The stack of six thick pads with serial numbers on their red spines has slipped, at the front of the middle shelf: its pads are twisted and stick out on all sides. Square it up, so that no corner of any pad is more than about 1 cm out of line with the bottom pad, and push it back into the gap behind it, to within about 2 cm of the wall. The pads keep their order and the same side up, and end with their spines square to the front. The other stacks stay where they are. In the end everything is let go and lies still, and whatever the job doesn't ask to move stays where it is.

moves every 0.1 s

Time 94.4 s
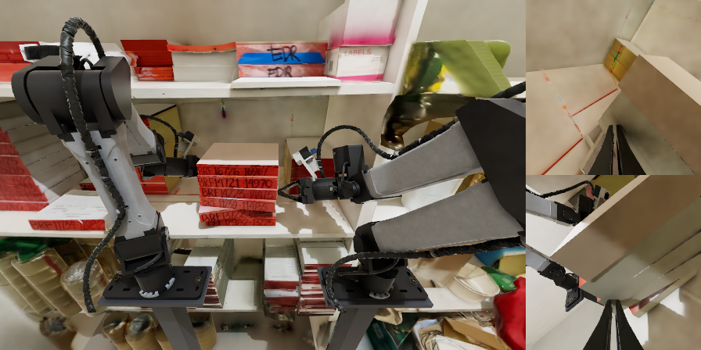C529 R510575361407527527537550578007 L458574396579531553561454436006

R497493510509499499500 L514503497500504495500
R500500500500500500500 L500500500500500500500
R500500500500500500500
hold
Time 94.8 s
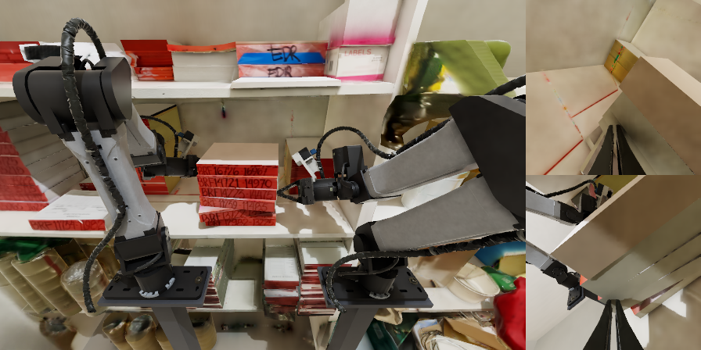C529 R510575360407526525536551578007 L458574396579530553561453436006

hold
hold
hold
R506500500499504500500 L496500500500498499500
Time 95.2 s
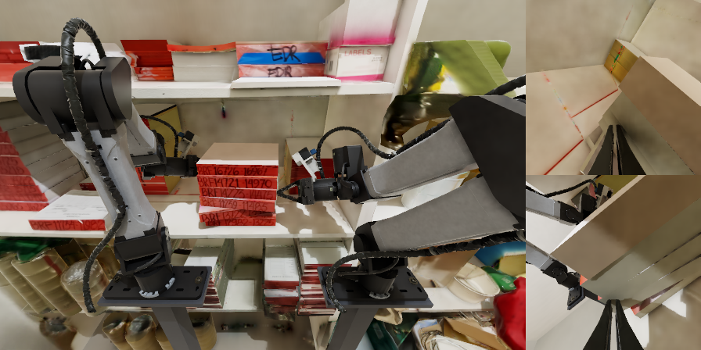C529 R510575360407526525535551578007 L458574396579530553561454436006

R512500500498508499500 L491500500500496500500
R514506514498514497500 L488506487497495499500
R515515532498519494500 L487512473494494499500
R514522542497522492500 L486516465493494499500
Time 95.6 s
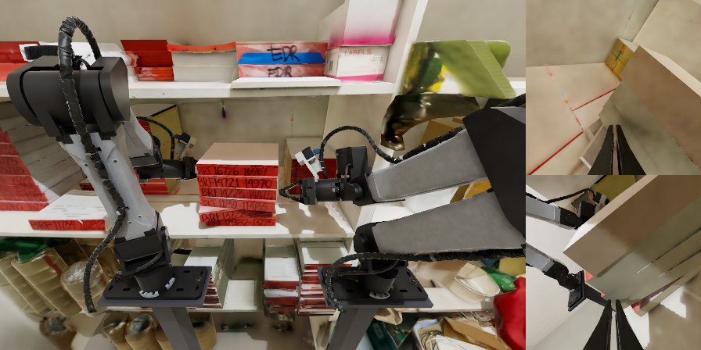C529 R512576361408526529539553576007 L455575392578531555563451439006

R515523551500525492500 L491518460492494499500
R515516557505527493500 L495520458492495499500
R515508556509526494500 L498519460492496499500
R511502555512521499500 L501518459492496499500
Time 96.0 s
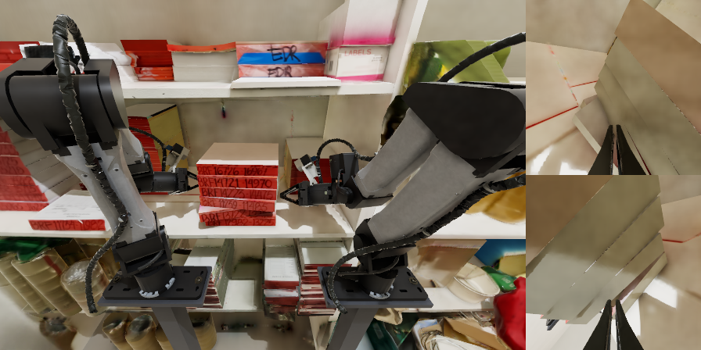C529 R514585371416534542554555564007 L453580381575535556565446447006

R509497554515517504500 L503518457491496498500
R507494547514514505500 L504516462492497498500
R503484539516510504500 L509512474493500498500
R498471534519507503500 L513508484496504498500
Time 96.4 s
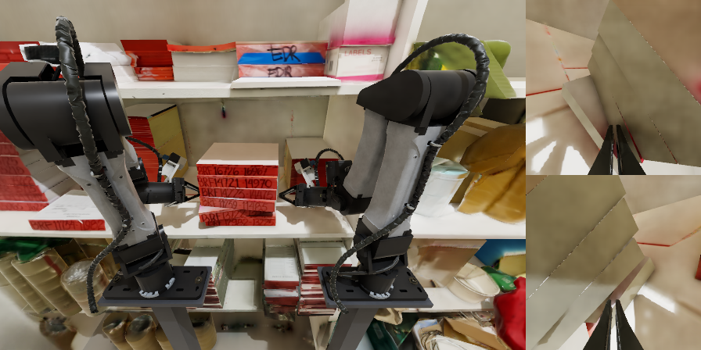C529 R513588378417529547555555563007 L454583372574537556565442451006

R495471528517504502500 L512506489497504497500
R493478519512502502500 L510506490496503497500
R490477516513500502500 L512506489495502495500
R486474515514497503500 L513505488493502494500
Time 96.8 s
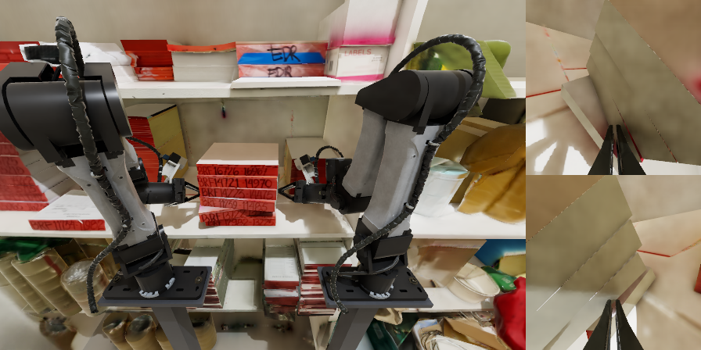C529 R513587380416527548554554564007 L454583371574537556566444450006

R485472514515496503500 L513505487493502493500
R483470513515495503500 L514505487493502493500
R481469513515494504500 L514505486493502493500
R479468513515492504500 L514505485492502493500
R478468515515492504500 L513505485493501493500
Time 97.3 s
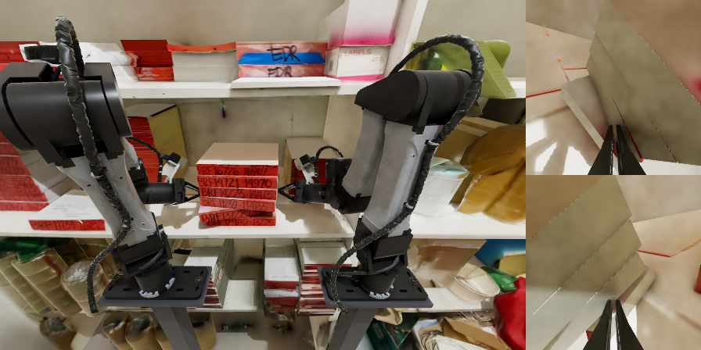C529 R513587380416527548554554564007 L454583371574537556566444450006

R477468517515492504500 L512505484493501493500
R476468517514492504500 L511505484493500493500
R476469517514491504500 L511505484493500493500
R500500500500500500500 L500500500500500500500
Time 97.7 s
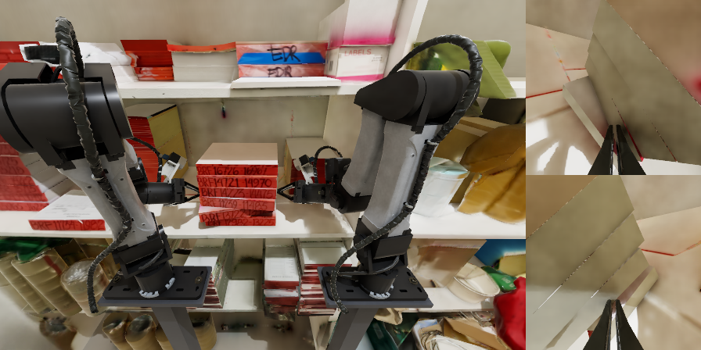C529 R512587379415527546552556565007 L454582371573538557567446449006

R500500500500500500500
R501500498
hold
hold
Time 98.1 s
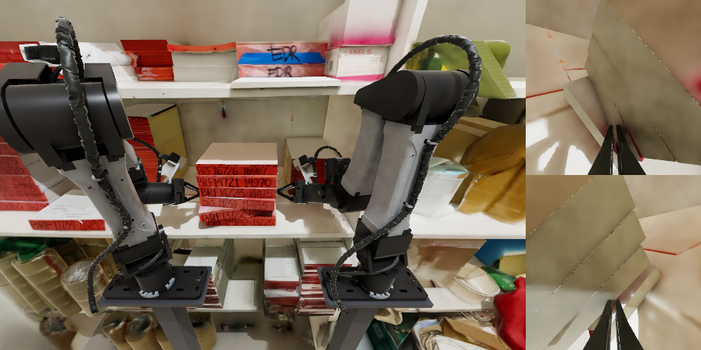C529 R512587379415527544551556565007 L454582371573538557567446450006

hold
R506497506504504499500 L501501499
R510496510506507498500 L501501498
R513492522510512496500 L501502497499501500500
R514488535515517494500 L501503496498502500500
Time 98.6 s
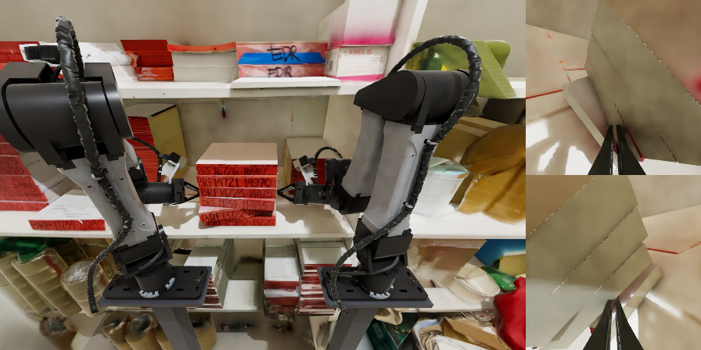C529 R512587379415526546552555565007 L454582371573538556567446449006

R511487538516517493500 L501503496498502499500
R509487538515516493500 L502504495498502499500
R503490531511511495500 L504503495499502499500
R500494525508508496500 L506503495499503499500
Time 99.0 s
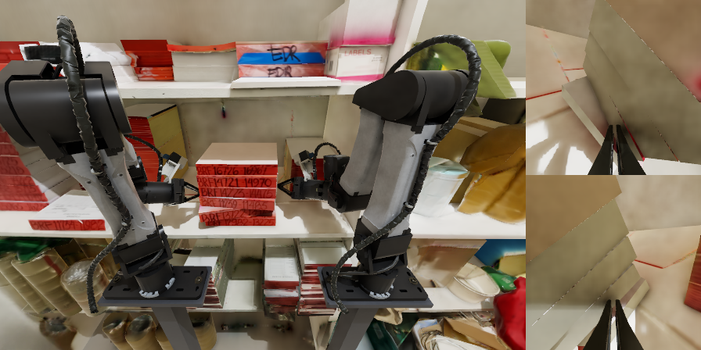C529 R513585384420525554559547566007 L454583371575538555566447447006

R498493520507505498500 L506503494498502498500
R494489517508502499500 L507503494497502497500
R491486515509500499500 L507503493496501497500
R488483514510498500500 L507503492495501496500
R486481513510497501500 L508503491495501496500
R484479512511495501500 L508503491495501496500
R483478512512495501500 L508503491495501496500
R481477511512494502500 L508503491494501496500
R480476511512493502500 L508503490494501495500
R478475512512491502500 L508503489494500495500
